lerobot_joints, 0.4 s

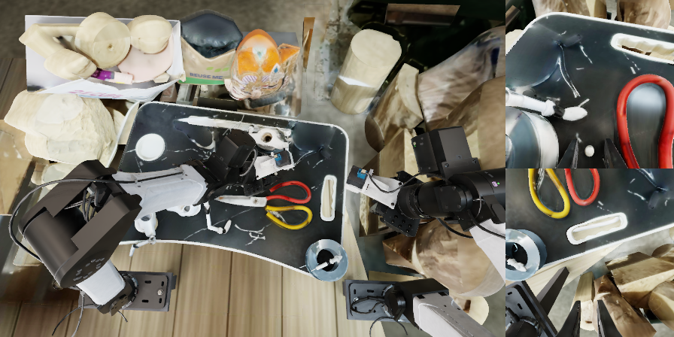R joints 9 66 54 -70 -12 -55, 190 -241 132, 11 23 -97, 91 -42 0, 18. L joints -42 111 52 13 22 28, 293 -37 14, 22 -71 -67, -97 -23 -8, 27. Camera 68 -5 712, 32 4 -95, 4 -100 -3
{"right_j1.pos": 9.5, "right_j2.pos": 65.8, "right_j3.pos": 54.4, "right_j4.pos": -70.3, "right_j5.pos": -12.1, "right_j6.pos": -54.8, "right_grip.pos": 19, "left_j1.pos": -41.7, "left_j2.pos": 111.2, "left_j3.pos": 51.8, "left_j4.pos": 12.8, "left_j5.pos": 22.5, "left_j6.pos": 27.7, "left_grip.pos": 29}

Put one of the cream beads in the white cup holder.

{"right_j1.pos": 9.5, "right_j2.pos": 65.8, "right_j3.pos": 54.4, "right_j4.pos": -70.3, "right_j5.pos": -12.1, "right_j6.pos": -54.8, "right_grip.pos": 19, "left_j1.pos": -41.7, "left_j2.pos": 111.2, "left_j3.pos": 51.8, "left_j4.pos": 12.8, "left_j5.pos": 22.3, "left_j6.pos": 27.3, "left_grip.pos": 25}
